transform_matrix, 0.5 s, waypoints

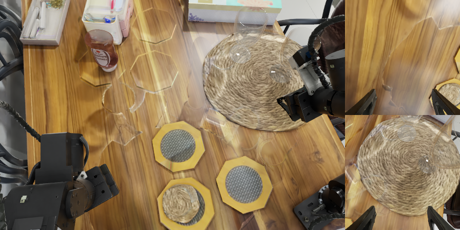R 251 -334 139, 58 -9 -81, -6 -100 7, 74. L 295 178 121, 21 -6 -97, -2 -100 6, 77. Camera 138 71 714, 34 -20 -92, -51 -86 0
right matrix: 0.810 -0.060 0.583 0.251 -0.008 -0.996 -0.091 -0.334 0.586 0.069 -0.807 0.139; gripper: 0.074
left matrix: 0.976 -0.019 0.215 0.295 -0.006 -0.998 -0.061 0.178 0.216 0.059 -0.975 0.121; gripper: 0.077

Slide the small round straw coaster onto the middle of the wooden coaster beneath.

right matrix: 0.935 0.353 0.015 0.196 0.345 -0.921 0.182 -0.250 0.078 -0.165 -0.983 0.088; gripper: 0.051
left matrix: 0.895 0.445 0.017 0.244 0.446 -0.895 -0.003 0.059 0.014 0.011 -1.000 0.065; gripper: 0.057
